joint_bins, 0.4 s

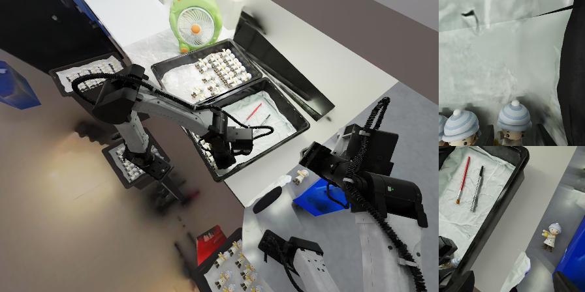R joints 19 57 62 -59 -7 20, 237 -207 226, 51 30 -81, 10 -95 -29, 70. L joints -60 98 61 -47 2 -25, 150 37 43, 2 -10 -99, -58 -81 7, 36. Camera -84 -90 721, 38 24 -90, 54 -84 0

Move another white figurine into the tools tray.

128 128 128 128 128 128 190 128 133 125 136 128 128 98
